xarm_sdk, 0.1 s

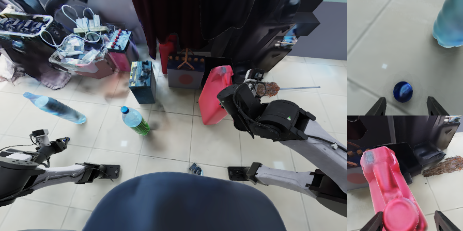R 307 -248 337, 82 -28 -50, -31 -95 3, 67. L 162 666 45, 66 19 -72, 33 -94 5, 54. Camera 51 -4 725, 38 1 -92, 1 -100 -1
right.set_servo_cartesian([307.0, -247.9, 337.1, 176.6, -60.1, -15.2])
right.set_gripper_position(624)
left.set_servo_cartesian([162.4, 666.3, 45.3, 176.1, -43.6, 21.7])
left.set_gripper_position(495)

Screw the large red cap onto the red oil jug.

right.set_servo_cartesian([289.8, -242.0, 353.1, 178.5, -60.3, -17.6])
right.set_gripper_position(615)
left.set_servo_cartesian([169.4, 677.7, 34.9, 178.8, -44.2, 21.2])
left.set_gripper_position(491)
